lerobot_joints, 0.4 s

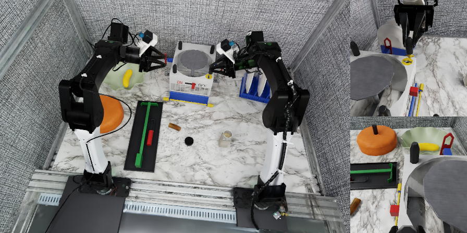R joints 8 130 125 -65 -64 -66, 468 -90 240, 4 92 -40, 100 -5 -2, 17. L joints -3 113 101 -40 71 50, 440 116 287, 13 -96 -26, -99 -14 0, 41. Camera -161 22 871, 51 3 -86, 9 -100 1
{"right_j1.pos": 7.9, "right_j2.pos": 129.8, "right_j3.pos": 125.5, "right_j4.pos": -64.9, "right_j5.pos": -64.4, "right_j6.pos": -65.6, "right_grip.pos": 18, "left_j1.pos": -3.3, "left_j2.pos": 112.6, "left_j3.pos": 101.3, "left_j4.pos": -40.3, "left_j5.pos": 71.0, "left_j6.pos": 50.0, "left_grip.pos": 44}

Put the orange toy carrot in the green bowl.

{"right_j1.pos": 7.6, "right_j2.pos": 129.0, "right_j3.pos": 121.7, "right_j4.pos": -59.3, "right_j5.pos": -63.4, "right_j6.pos": -62.6, "right_grip.pos": 0, "left_j1.pos": -3.3, "left_j2.pos": 112.6, "left_j3.pos": 101.3, "left_j4.pos": -40.3, "left_j5.pos": 71.0, "left_j6.pos": 50.0, "left_grip.pos": 45}
